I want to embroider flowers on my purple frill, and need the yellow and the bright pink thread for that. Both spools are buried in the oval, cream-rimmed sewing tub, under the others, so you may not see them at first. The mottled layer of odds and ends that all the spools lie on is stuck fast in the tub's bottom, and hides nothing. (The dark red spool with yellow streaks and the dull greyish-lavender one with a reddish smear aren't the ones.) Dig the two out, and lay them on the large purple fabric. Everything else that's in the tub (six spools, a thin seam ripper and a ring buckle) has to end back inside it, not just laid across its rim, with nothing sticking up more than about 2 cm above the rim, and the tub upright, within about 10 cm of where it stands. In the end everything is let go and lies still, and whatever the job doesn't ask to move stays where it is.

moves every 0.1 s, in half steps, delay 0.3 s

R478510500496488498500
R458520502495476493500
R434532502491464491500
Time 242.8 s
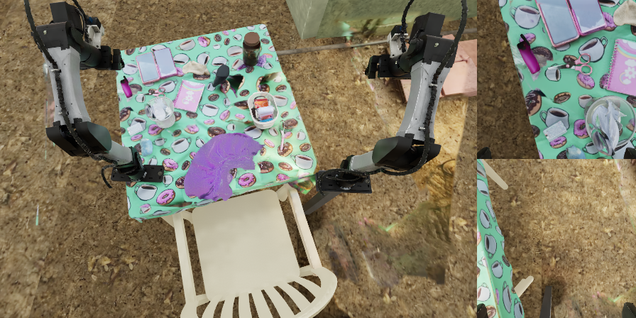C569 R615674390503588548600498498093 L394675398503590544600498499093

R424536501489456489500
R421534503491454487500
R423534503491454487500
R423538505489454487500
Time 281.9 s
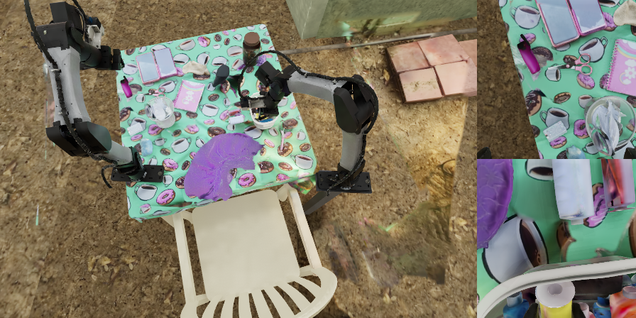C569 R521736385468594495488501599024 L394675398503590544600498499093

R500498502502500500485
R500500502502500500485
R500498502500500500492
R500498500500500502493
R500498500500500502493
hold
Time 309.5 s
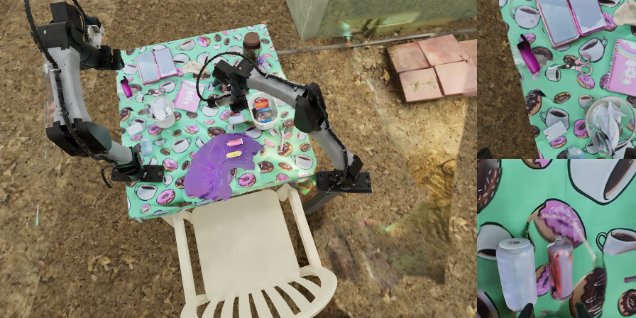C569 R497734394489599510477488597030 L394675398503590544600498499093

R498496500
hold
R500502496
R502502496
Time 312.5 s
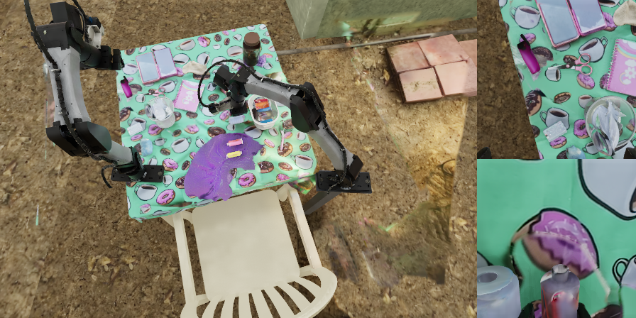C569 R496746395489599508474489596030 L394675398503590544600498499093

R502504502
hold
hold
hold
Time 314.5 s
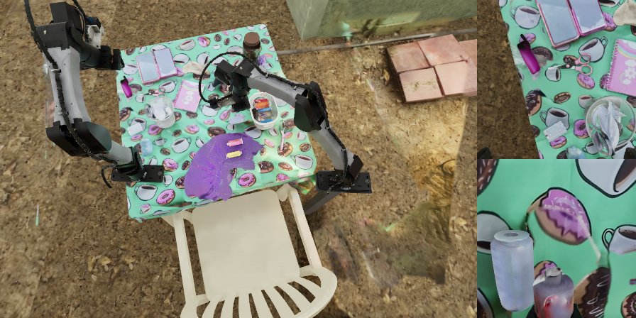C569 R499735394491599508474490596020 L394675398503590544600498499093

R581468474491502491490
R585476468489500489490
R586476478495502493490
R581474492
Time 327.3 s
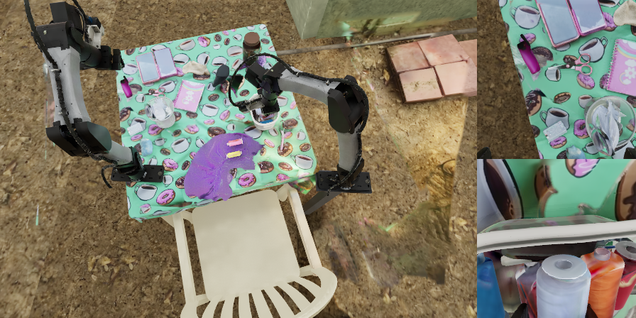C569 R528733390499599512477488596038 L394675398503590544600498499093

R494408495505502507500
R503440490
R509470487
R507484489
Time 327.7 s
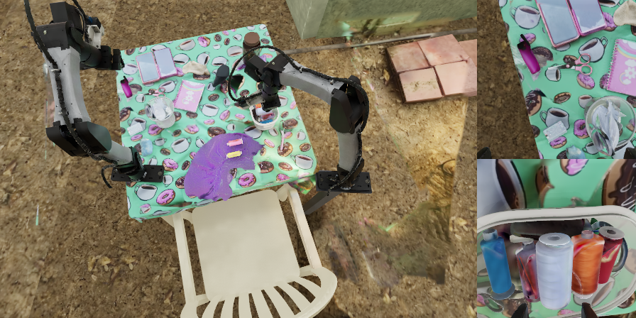C569 R528724391499599513477487596038 L394675398503590544600498499093

R501484492
R498484496
R498484498
R496484498
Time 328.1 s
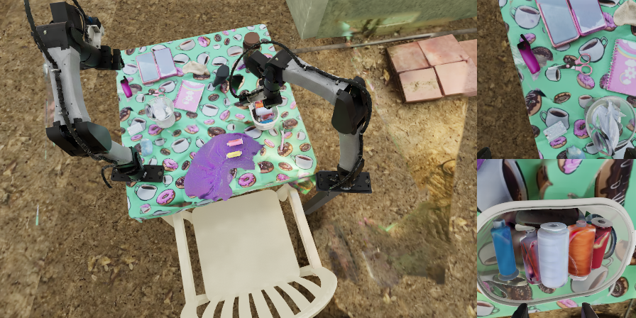C569 R529720390499599513477487596038 L394675398503590544600498499093

R496486500
R496492500
R496498500
hold
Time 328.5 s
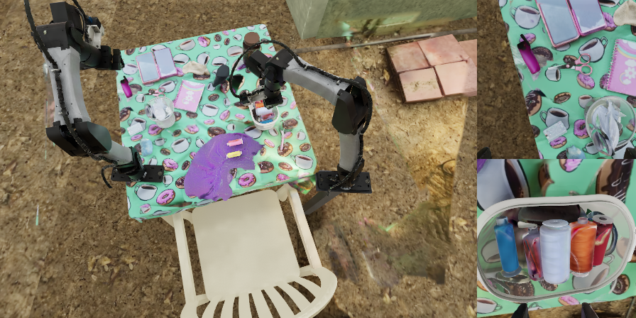C569 R529718390499599513478487597038 L394675398503590544600498499093

hold
hold
hold
hold
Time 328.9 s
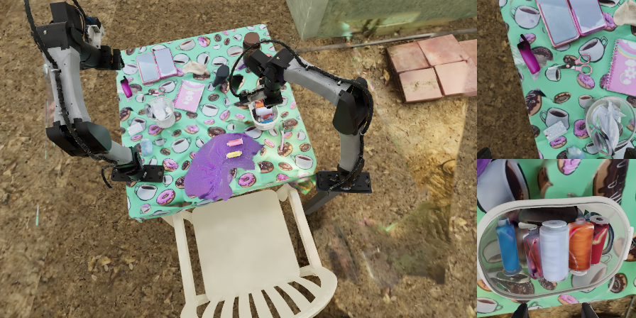C569 R528718389498599513478487597038 L394675398503590544600498499093

hold
hold
hold
hold
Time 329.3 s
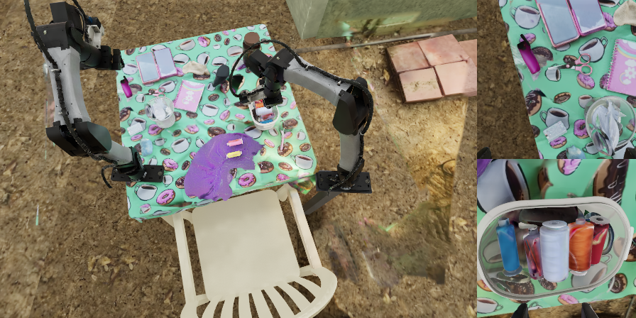C569 R528718389498599513478487597038 L394675398503590544600498499093

hold
hold
hold
hold
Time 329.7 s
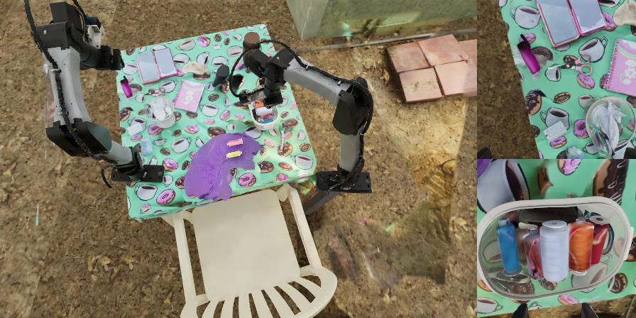C569 R528718389498599513478487597038 L394675398503590544600498499093

hold
hold
hold
hold
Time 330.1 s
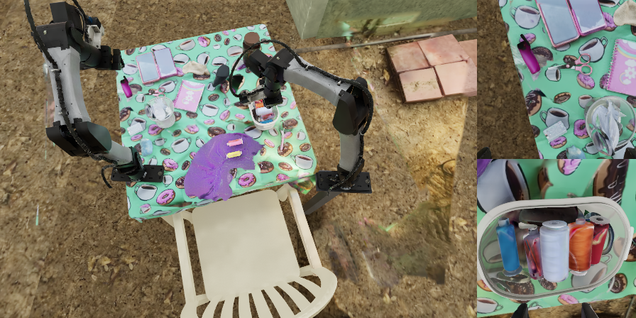C569 R528718389498599513478487597038 L394675398503590544600498499093

done
